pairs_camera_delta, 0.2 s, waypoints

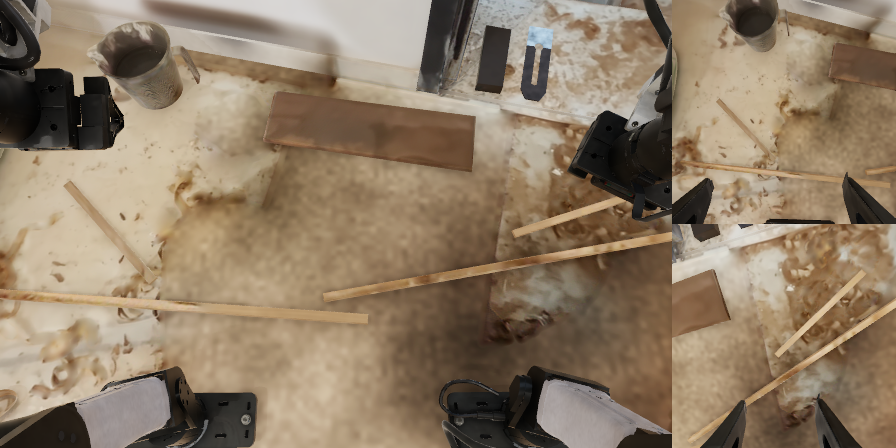R 307 -59 561, 11 5 99, 88 46 -12, 47. L -270 -103 482, 2 -10 99, 100 -2 -3, 92. Camera 704, -5 -39 -92

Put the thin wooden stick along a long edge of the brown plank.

R: position x=+16 y=+21 z=+28 rotation rx=-1.1 ry=+3.2 rz=+15.0 grip=-1
